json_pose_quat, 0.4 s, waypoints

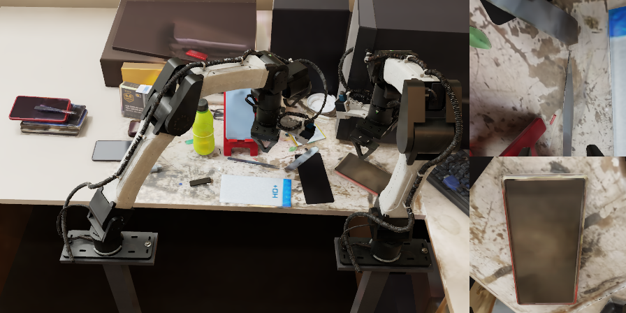R 246 -304 113, 1 0 -100, 79 -62 1, 93. L 278 -50 78, 6 -2 -100, -97 24 -6, 35. Camera -661 4 1019, 69 2 -73, 3 -100 0
{"right": {"position": [0.246, -0.304, 0.113], "rotation": [0.001, 0.899, 0.438, 0.005], "gripper": 0.093}, "left": {"position": [0.278, -0.050, 0.078], "rotation": [0.017, -0.614, 0.789, -0.025], "gripper": 0.035}}

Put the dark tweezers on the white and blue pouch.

{"right": {"position": [0.246, -0.304, 0.112], "rotation": [-0.001, 0.901, 0.433, 0.004], "gripper": 0.094}, "left": {"position": [0.269, -0.048, 0.075], "rotation": [0.000, -0.613, 0.790, 0.000], "gripper": 0.034}}
